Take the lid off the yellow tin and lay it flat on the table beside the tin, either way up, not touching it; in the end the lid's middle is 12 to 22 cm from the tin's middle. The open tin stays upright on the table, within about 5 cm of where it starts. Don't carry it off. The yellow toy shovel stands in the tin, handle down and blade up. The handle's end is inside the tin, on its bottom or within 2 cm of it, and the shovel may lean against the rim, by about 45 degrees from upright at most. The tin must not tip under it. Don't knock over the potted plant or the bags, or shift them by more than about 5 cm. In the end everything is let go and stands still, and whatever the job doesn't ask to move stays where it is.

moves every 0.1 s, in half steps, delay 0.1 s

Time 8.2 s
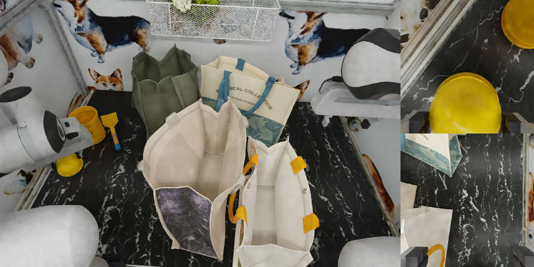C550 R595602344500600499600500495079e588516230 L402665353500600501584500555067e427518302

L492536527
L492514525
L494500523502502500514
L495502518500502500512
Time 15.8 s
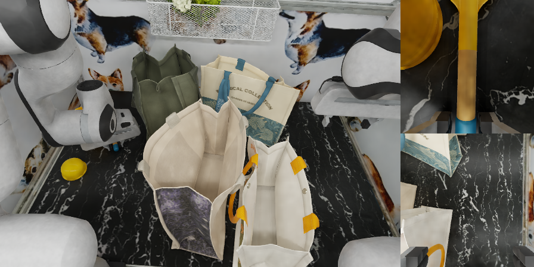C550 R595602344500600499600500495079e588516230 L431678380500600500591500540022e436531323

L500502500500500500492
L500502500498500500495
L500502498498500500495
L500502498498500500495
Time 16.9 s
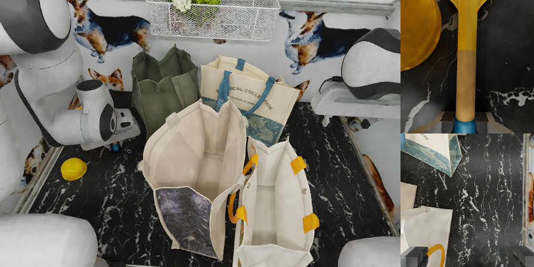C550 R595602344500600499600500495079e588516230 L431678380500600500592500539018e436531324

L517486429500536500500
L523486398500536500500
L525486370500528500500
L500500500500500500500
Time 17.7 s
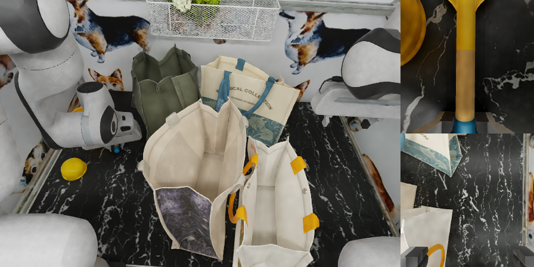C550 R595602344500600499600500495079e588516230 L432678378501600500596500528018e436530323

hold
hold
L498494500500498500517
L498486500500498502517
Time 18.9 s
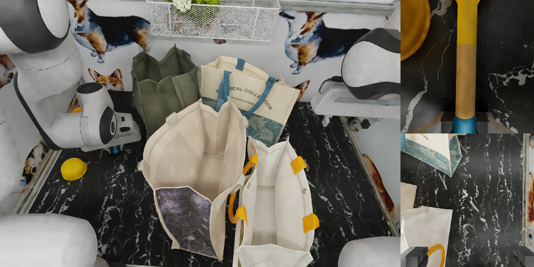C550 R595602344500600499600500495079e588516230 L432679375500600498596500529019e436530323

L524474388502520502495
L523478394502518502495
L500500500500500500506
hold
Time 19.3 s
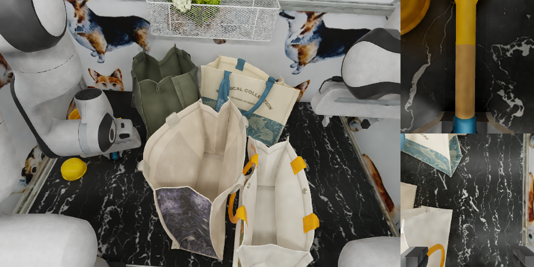C550 R595602344500600499600500495079e588516230 L433679369500600498596500527018e437529321

L499500508
L497498518
L497498516
L497498516
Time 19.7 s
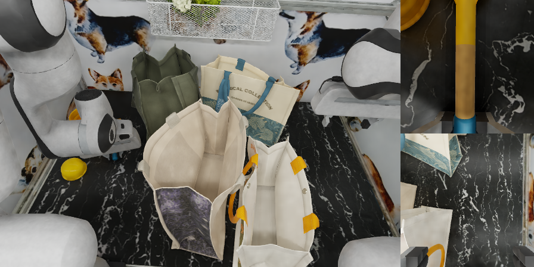C550 R595602344500600499600500495079e588516230 L433679369500600497596500528018e437528321

L497498516
L497498516
L497490516502504500517
L499482516504508500517
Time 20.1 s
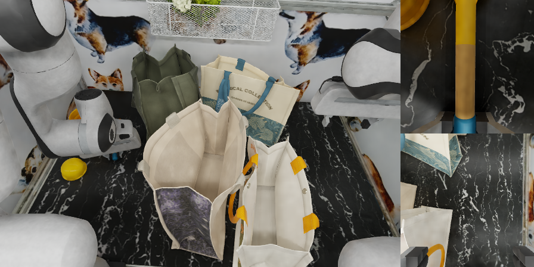C550 R595602344500600499600500495079e588516230 L433679369500600497596501528019e437528321

L503464512504516500514
L508446503506524502500
L511442479504524502500
L513438461504520502500
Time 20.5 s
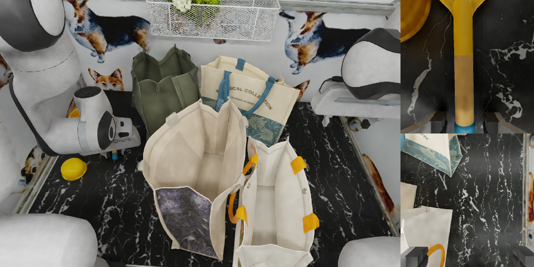C550 R595602344500600499600500495079e588516230 L432677371500600498597500523033e437528320

L517444435504516502500
L518452417504512502500
L518466418504510502500
L517478427504510502500
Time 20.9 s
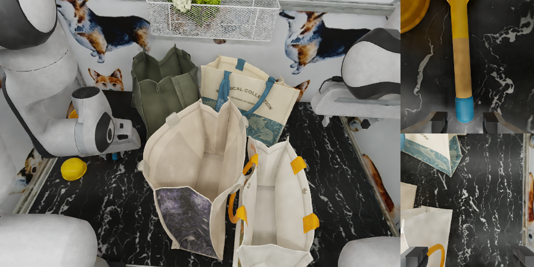C550 R595602344500600499600500495079e588516230 L434674365500600498598500521033e437525316

L514494449506510502500
L512508469506508502500
L511512483506508500500
L509518489504508500500
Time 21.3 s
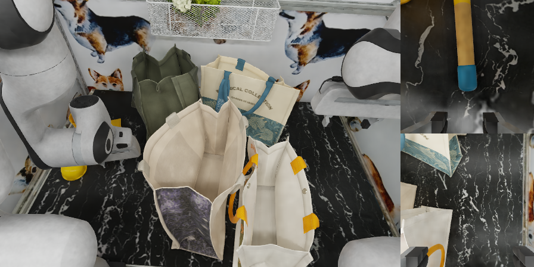C550 R595602344500600499600500495079e588516230 L435676358500600498598501520033e438524316

L508514493504506500495
L504508496504506500495
L502500500504506500491
L502496502504506500491
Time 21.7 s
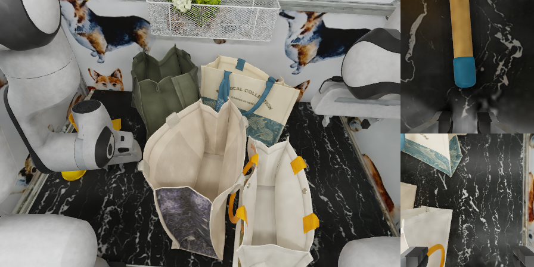C550 R595602344500600499600500495079e588516230 L435678357500600498598501519024e438526318

L502492504506506500491
L502492502506506500495
L502494500504506500495
L502496496502504500495
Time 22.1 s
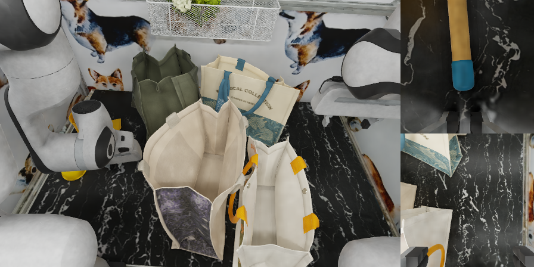C550 R595602344500600499600500495079e588516230 L436678358500600499598500518005e437526318

L502496494
L502496494
L502496494
L500496496
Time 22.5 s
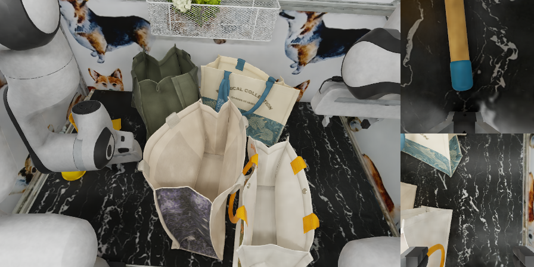C550 R595602344500600499600500495079e588516230 L436678358500600500599500517000e437526318

L500496498
L500496500500500500536
L500494500500500500536
L500494500500500500525
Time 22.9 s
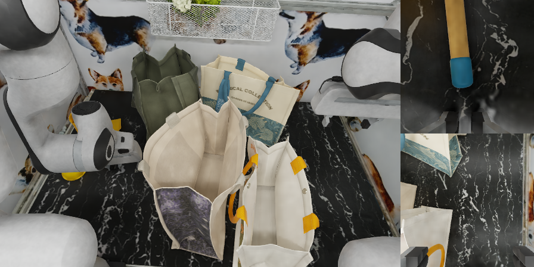C550 R595602344500600499600500495079e588516230 L436678357500600500599500517033e437526318

L500494500
L500494500
L500494500
L500496500
hold
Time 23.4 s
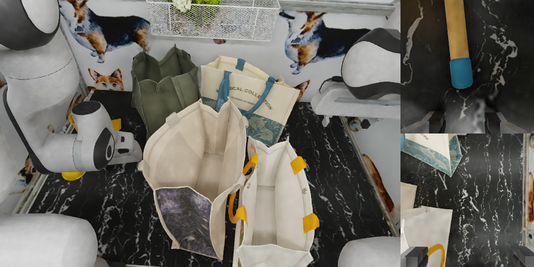C550 R595602344500600499600500495079e588516230 L436678357500600500599500516037e437526318

hold
hold
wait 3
L498492504
L497484510
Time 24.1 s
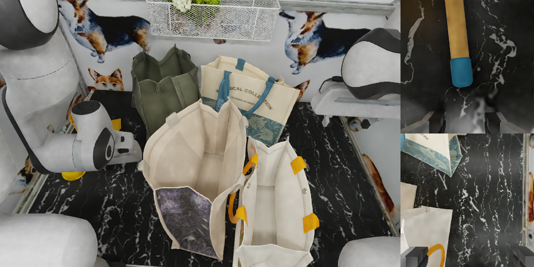C550 R595602344500600499600500495079e588516230 L436678357500600500599500516037e437525317

L492468527500498500509
L489454543500496500509
L481460568500490500508
L476472588500486502500
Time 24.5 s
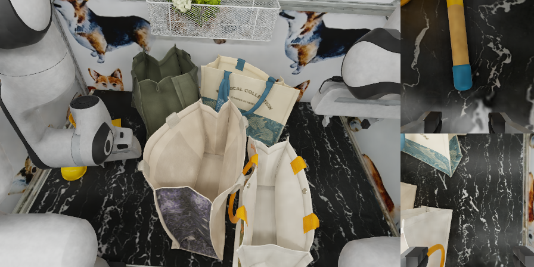C550 R595602344500600499600500495079e588516230 L435674360500600499598500518044e437523314

L474494592500484502500
L474512590500486502500
L483538569498490500500
L490560551498492500500
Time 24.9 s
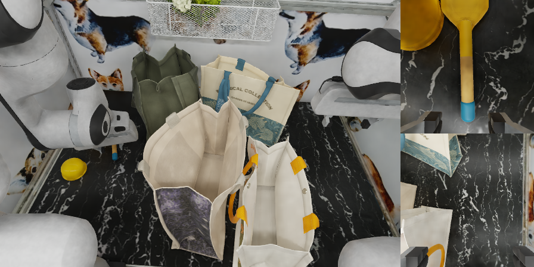C550 R595602344500600499600500495079e588516230 L432668371500600500597500525044e436522312

L494572530
L499576520
L501562518
L503548520
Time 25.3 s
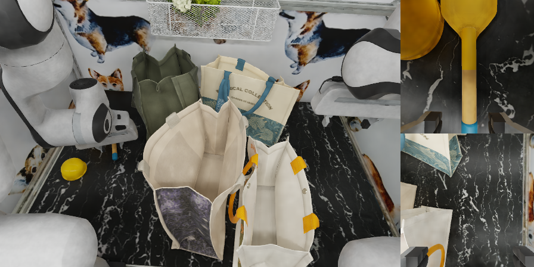C550 R595602344500600499600500495079e588516230 L430673373500600499596501526044e436526317

L503534520
L503528520
L503524518502498500495
L503524518502498500495
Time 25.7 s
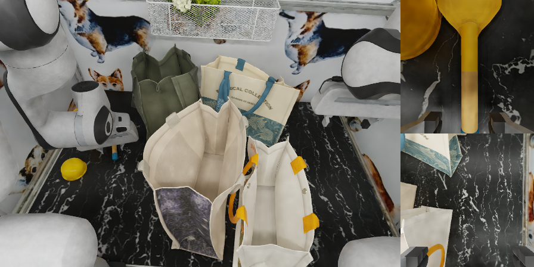C550 R595602344500600499600500495079e588516230 L430675374500600499596501526043e436528320

L503524514502498500495
L505522510502498500491
L504516506500500500491
L504508502500500500491
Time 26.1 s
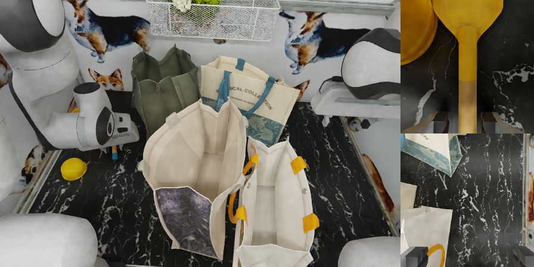C550 R595602344500600499600500495079e588516230 L430678376500600500596500527025e436529322

L502500500500500500491
L502498500500502500491
L504498500500504500493
L504498498500502500495
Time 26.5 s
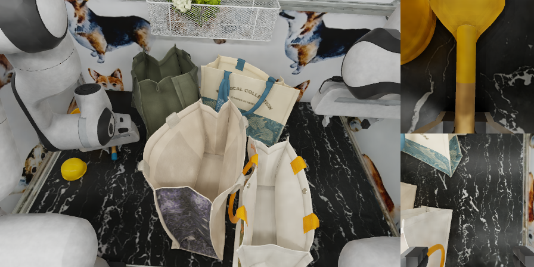C550 R595602344500600499600500495079e588516230 L431679376500600500596500528016e436530323

L500498498500502500495
L500490496500504500506
L498482496500508500500
L499462492500512500500
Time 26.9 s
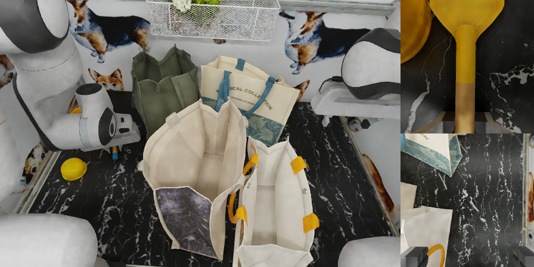C550 R595602344500600499600500495079e588516230 L431679376500600500596500527016e436530323

L501442488500516500500
L506438472500514500500
L511436451498512500500
L515446427498508500500
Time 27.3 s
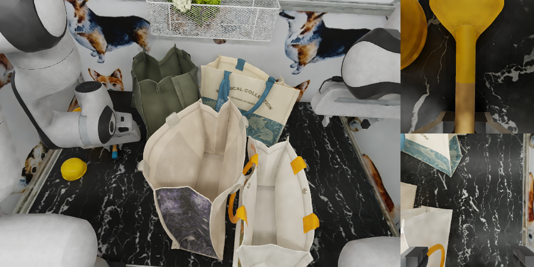C550 R595602344500600499600500495079e588516230 L432676376500600500598500520016e437528320

L518456411498506500500
L516472415
L513484427
L506500449
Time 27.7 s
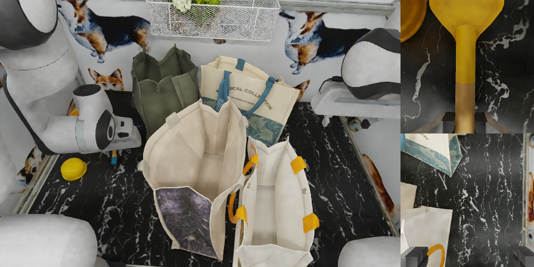C550 R595602344500600499600500495079e588516230 L434674367500600498598500518016e437525316

L504514468
L501518480
L499524488
L499520490
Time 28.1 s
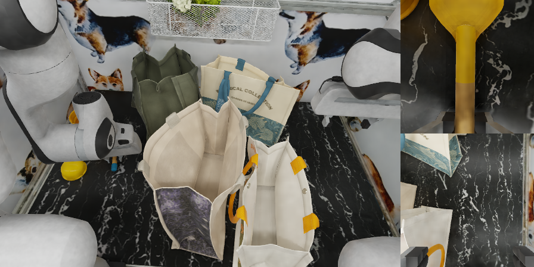C550 R595602344500600499600500495079e588516230 L435676363500600499598500518016e438525317

L498512494
L498504496
hold
L498496502502500500527
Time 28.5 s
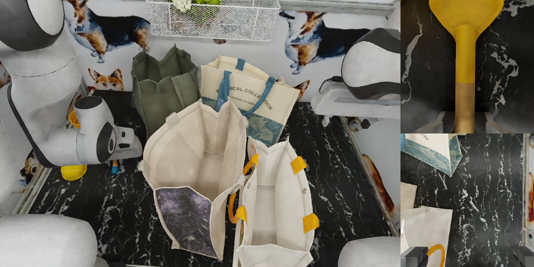C550 R595602344500600499600500495079e588516230 L435678362500600499598501517016e438527319

L498496502502500500527
L498496500500500500519
hold
hold
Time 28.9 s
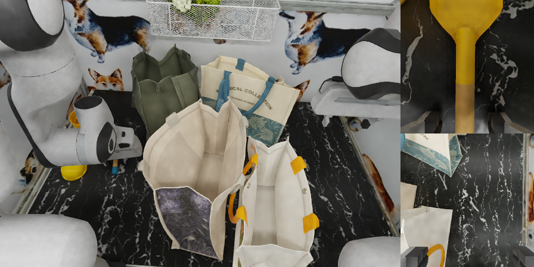C550 R595602344500600499600500495079e588516230 L435678362500600499598500517043e438527319

hold
hold
hold
hold
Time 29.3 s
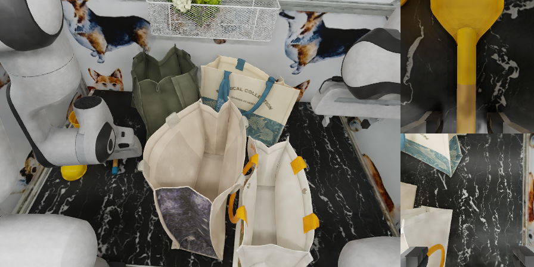C550 R595602344500600499600500495079e588516230 L435678362500600499599501517041e437527319

hold
hold
hold
hold
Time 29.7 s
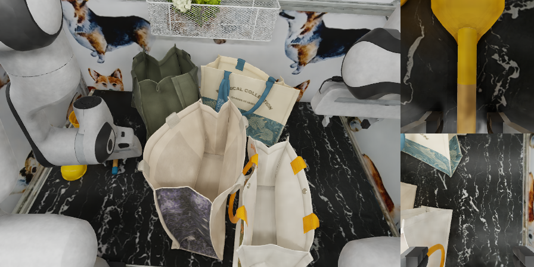C550 R595602344500600499600500495079e588516230 L435678362500600499598500517041e437527319

L500488504
L499478508
L496464528
L493452547
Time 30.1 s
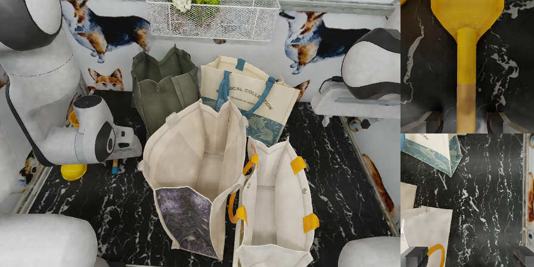C550 R595602344500600499600500495079e588516230 L435678362500600499598500517041e437526318

L489460567
L484472581
L483502567
L483528549
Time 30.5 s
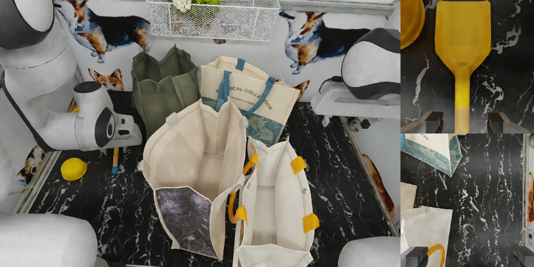C550 R595602344500600499600500495079e588516230 L434672371500600499598500517041e437525316

L488546527
L491560513
L493554509
L493542509
